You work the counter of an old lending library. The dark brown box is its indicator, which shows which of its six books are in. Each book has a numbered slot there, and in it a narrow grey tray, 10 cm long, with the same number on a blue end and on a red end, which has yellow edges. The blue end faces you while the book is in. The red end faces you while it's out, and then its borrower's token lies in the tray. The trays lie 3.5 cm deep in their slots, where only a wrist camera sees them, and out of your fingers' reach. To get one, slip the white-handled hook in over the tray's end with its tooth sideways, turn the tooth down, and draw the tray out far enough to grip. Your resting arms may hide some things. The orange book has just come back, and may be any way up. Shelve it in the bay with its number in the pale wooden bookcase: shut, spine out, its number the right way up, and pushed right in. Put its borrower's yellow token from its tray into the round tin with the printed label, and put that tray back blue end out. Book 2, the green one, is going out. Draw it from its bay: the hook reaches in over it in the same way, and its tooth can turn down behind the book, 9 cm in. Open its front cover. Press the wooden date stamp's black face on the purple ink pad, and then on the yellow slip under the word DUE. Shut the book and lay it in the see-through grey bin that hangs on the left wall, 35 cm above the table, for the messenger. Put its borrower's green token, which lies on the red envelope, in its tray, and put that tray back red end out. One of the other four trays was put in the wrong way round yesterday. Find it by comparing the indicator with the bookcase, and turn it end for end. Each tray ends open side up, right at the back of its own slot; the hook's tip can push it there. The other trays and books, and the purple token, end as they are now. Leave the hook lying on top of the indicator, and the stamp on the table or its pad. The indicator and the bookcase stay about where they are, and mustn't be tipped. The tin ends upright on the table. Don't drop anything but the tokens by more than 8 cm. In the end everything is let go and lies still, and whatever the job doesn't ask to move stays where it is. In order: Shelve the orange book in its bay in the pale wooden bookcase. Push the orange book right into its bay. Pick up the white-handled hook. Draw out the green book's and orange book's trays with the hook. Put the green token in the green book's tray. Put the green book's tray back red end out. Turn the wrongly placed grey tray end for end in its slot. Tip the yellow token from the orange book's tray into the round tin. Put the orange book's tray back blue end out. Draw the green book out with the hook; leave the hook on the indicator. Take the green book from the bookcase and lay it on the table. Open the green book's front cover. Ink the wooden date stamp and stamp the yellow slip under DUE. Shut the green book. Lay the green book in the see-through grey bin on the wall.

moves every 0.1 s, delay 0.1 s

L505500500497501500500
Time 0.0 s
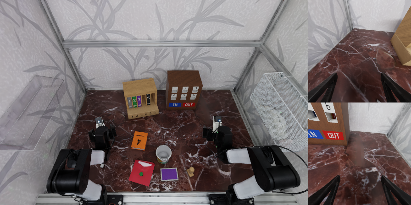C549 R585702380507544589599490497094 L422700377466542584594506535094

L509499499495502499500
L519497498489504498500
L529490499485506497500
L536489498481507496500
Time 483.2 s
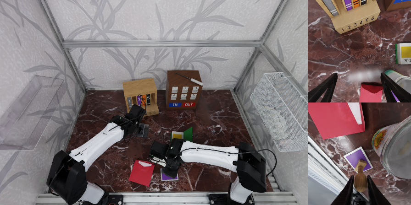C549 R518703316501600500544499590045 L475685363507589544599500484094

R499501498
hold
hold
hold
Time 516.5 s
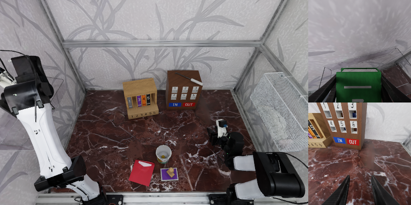C549 R581696374476531592597501525049 L377602345416548524530505595080

L503489492505500502490
L503490492505500502490
L503490493505499502490
L503490493505500502490
L503490493505500502490
L503490493505500502490
L503490493505500502490
L503490493505500502490
L502491493504500501490
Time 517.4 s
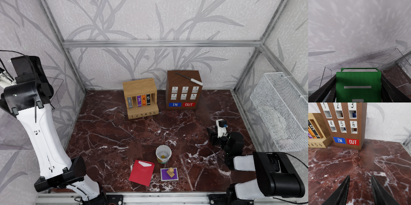C549 R581696374476531592597501525049 L377601344415547524529504595080

L501494496
hold
hold
L500501502
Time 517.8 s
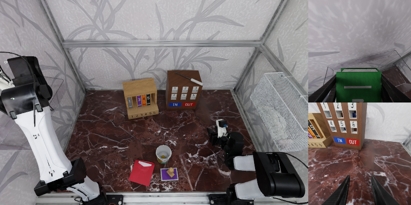C549 R581696374476531592597501525049 L378598343414545526529501596080

L500501502
L500502502
L500504503
L500504503
L499504503
L499504503
L499504503
L499504503
L500504503
L500504503
L500504503
L500504503
L500504503
L500504503
L500504503
L500504503
L500503503
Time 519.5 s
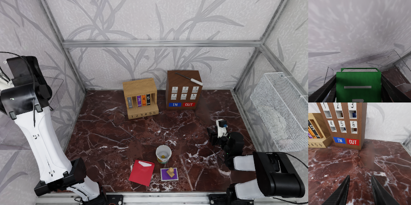C549 R581696374476531592597501525049 L378598343414545525529501596080

L500502502
L500502502
L500502502
L500502501
L498501499500499500490
L496501497500498500490
L494501495
L493501494500497500490
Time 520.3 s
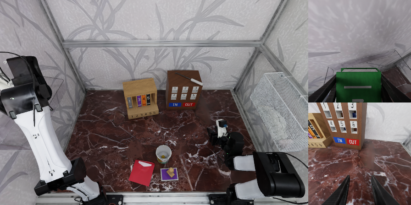C549 R581696374476531592597501525049 L377599342414545524528502596080

L494500494500497501490
L495498494501497501490
L494498493501497501490
L493496491502496502490
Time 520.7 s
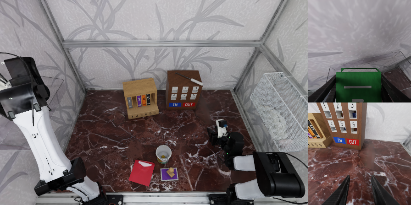C549 R581696374476531592597501525049 L375600340414546521525503597080

L493496491502496502490
L494495491502496502490
L495494490502496502490
L495494489502496502490
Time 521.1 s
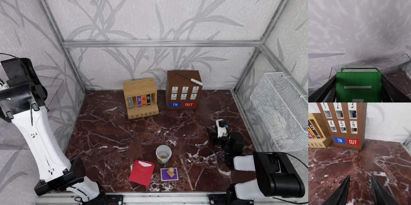C549 R581696374476531592597501525049 L372600339413546518521503598080

L494494489502496502490
L494494488502496502490
L494494489502496502490
L494495489502496502490
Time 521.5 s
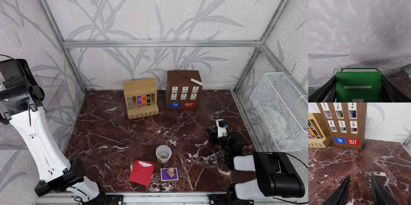C549 R581696374476531592597501525049 L370600337413546515518503598080

L496495491502497502490
L496497493502498501490
L496499493502498499490
L496501493502499498490
